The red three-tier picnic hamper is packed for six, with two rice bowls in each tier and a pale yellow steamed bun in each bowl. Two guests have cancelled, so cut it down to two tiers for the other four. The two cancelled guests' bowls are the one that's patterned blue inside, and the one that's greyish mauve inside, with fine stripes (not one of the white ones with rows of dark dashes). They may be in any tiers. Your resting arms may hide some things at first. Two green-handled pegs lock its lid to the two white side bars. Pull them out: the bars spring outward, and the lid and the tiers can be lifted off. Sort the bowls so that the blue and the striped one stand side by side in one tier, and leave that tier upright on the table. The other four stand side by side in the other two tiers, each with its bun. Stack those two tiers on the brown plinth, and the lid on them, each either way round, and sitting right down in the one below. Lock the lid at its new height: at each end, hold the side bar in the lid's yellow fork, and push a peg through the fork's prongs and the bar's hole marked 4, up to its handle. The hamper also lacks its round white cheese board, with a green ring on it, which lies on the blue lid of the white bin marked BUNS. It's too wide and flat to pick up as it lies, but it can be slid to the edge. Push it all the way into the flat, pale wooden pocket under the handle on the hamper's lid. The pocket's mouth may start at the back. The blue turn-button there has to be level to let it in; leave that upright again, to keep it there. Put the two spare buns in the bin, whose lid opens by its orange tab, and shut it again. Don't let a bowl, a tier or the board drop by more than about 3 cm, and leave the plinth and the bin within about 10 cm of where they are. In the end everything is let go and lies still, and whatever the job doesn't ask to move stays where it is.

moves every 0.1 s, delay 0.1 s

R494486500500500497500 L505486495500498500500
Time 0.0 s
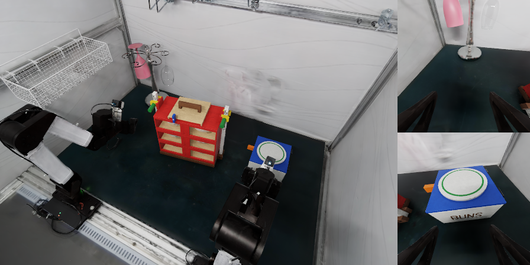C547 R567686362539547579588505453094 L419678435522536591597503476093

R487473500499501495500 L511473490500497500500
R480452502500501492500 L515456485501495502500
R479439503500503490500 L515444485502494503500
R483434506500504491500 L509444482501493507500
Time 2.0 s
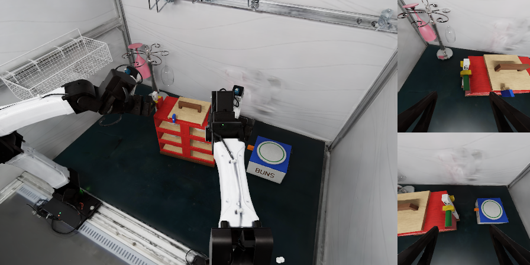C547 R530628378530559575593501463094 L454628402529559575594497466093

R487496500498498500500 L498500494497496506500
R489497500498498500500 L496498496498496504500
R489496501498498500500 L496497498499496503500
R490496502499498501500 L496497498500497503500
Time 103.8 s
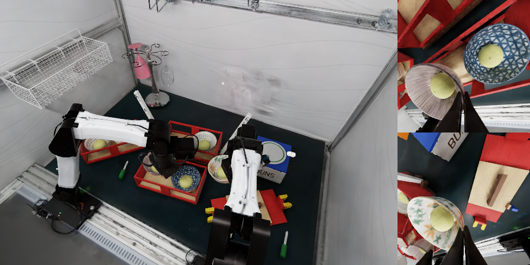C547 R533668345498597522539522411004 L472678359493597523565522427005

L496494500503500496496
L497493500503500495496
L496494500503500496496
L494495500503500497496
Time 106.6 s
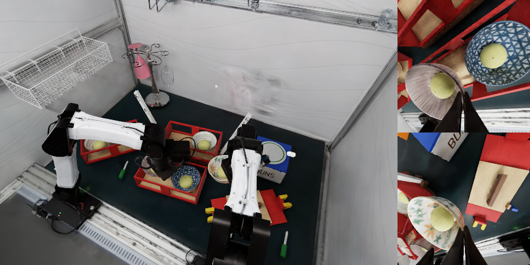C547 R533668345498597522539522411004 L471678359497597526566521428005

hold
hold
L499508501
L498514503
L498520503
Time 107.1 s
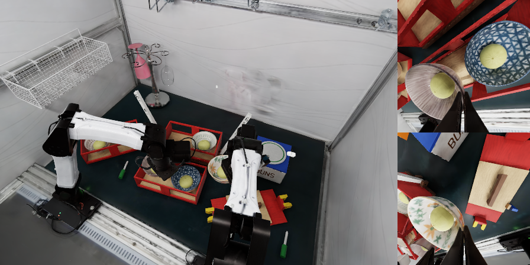C547 R533668345498597522539522411004 L471680359498597526566521428005

L495524503
L496519502
L498517502
L498516502
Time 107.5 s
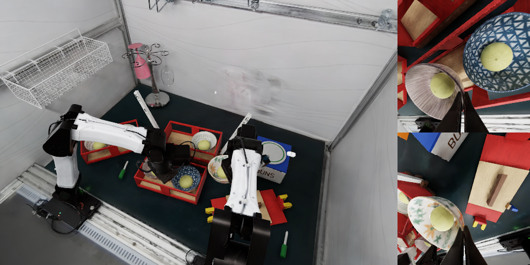C547 R533668345498597522539522411004 L471684359498597526566521428005

L497514502
L496514501
L496514501
L496515501
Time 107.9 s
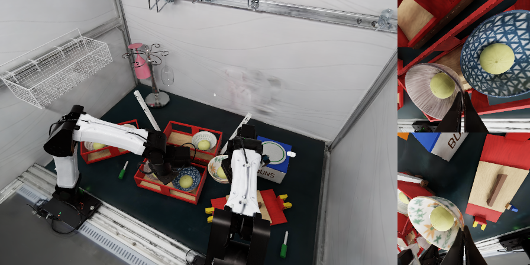C547 R533668345498597522539522411004 L471686359498597526566520428005

L495516502
L495516501
L495514501
L496511501
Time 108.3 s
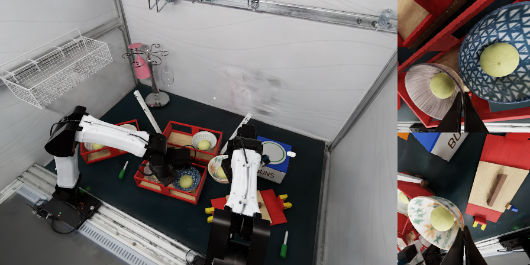C547 R533668345498597522539522411004 L471689359498597526566521428005

L496509502
L495507502
L494507501
L494507501
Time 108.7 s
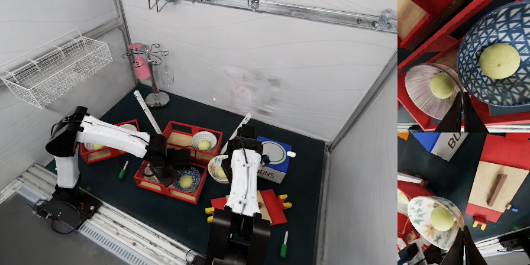C547 R533668345498597522539522411004 L471690359499597526566520428005

L494507501
L494505501
L496504501
L496504501
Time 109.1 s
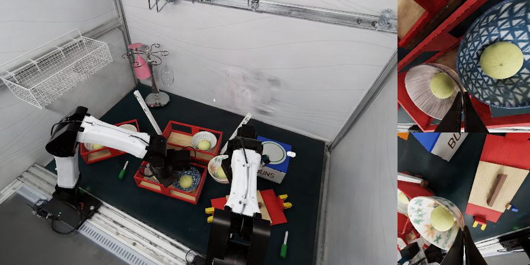C547 R533668345498597522539522411004 L471690359498597526566521428005

L496504501499500501514
L496504501499500501511
L496503501499500501509
hold
L502498499
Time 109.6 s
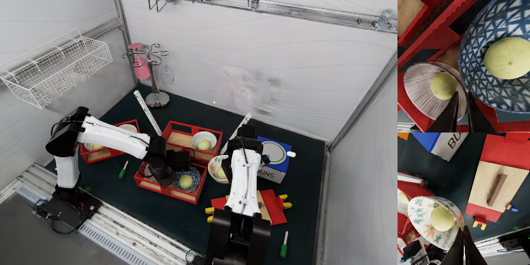C547 R533668345498597522539522411004 L469692359496596526565522427016

L502498499
L502498499
L502498499
L502498498
L502498498
L501488498
L501477499
L501465499
L500455500
L491454505498502498500
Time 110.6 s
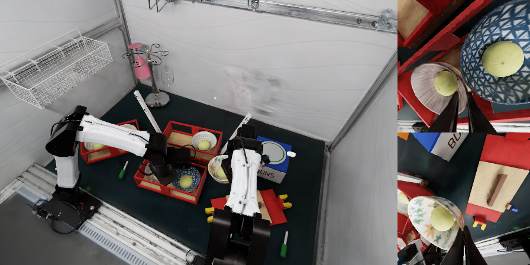C547 R533668345498597522539522411004 L471685359498597525565521427016

L481456511497505497500
R494497509 L470468518495507497500
R488494517501498500497 L464480522494509497500
R484492524501497500497 L461492522493511499500
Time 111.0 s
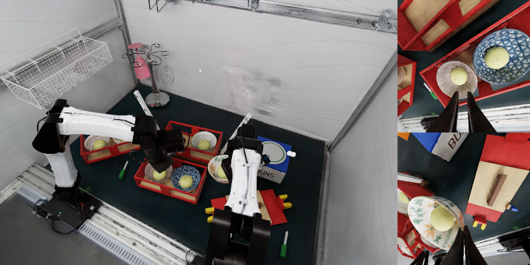C547 R532666346498597523540522411004 L464673366504597523565515425016

R479493531501496501497 L464498520494513497500
R477495534501497501497 L468498519494514495500
R476495535501497501497 L469497519495515493500
R474495536501497501497 L472496520497515491507
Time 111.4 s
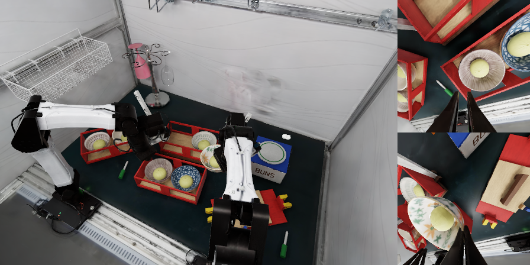C547 R524662358495596527547526415004 L448672376507598516559508420017

R474495536501497501497 L472498519498515491507
R474496536501497501497 L472498518498515490500
R474498535501498501497 L473499519499515489500
R474499535501499501497 L473500519501514489500
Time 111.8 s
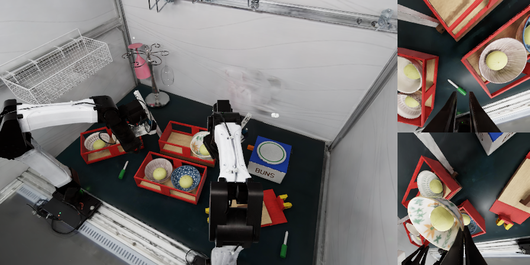C547 R516659368492595529551529419004 L437672383515598513554503416022

R473500536501499501497 L473501519502515488500
R482503525 L487500511502513491500
R481504525500500500497 L487500511503513490500
R480505527500500500497 L485502512504512489500
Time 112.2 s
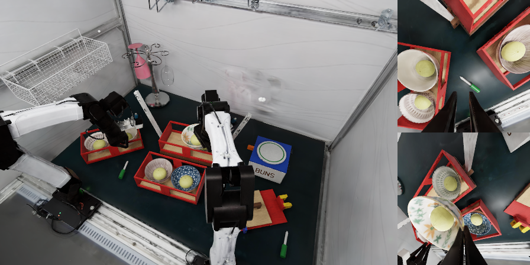C547 R509658377490595530552530420004 L427673388523596513548501412022

R474504536502499500497 L474504517504511488500
R479505527 L484501513504509490500
R480507526501499500497 L489502511506512489500
R479507529501498500497 L488504510507512487500
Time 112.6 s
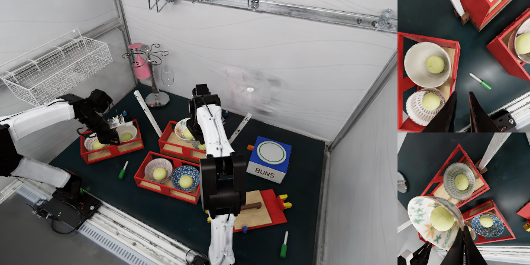C547 R502658385489594531555532423004 L417674394530594515546500411022

R475506538502497501497 L480507513508511486500
R471513539502495501497 L485505512508511487500
R471518536501494501497 L495504509508513487500
R475520530501495501497 L503502506507512489500
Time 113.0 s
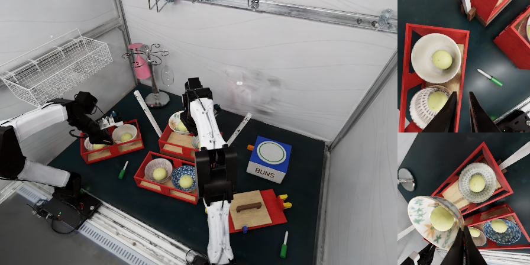C547 R495659398487593535558536426004 L408678397538591518543500410022

R481526521499496501497 L507500503505510491500
R486529514498496500497 L510499502503507493500
R490524510499497500497 L510499501502505494500
R492523510 L509500500500504495500
